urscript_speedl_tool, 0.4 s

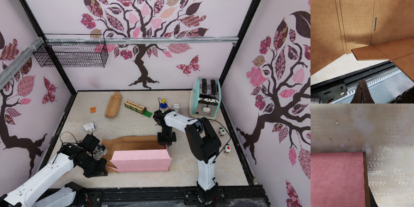R 67 849 402, 2 98 -19, 100 -1 3, 9. L -245 805 236, 40 91 -8, 91 -40 4, 0. Camera 879, 0 76 65, 100 0 0

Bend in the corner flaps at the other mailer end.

speedl(in_tool([0.009, 0.000, 0.013, 0.00, 0.00, 0.00]), a=5) # right
rq_move(255) # right
speedl(in_tool([0.070, 0.005, 0.042, 0.00, -0.01, -0.01]), a=5) # left
rq_move(255) # left
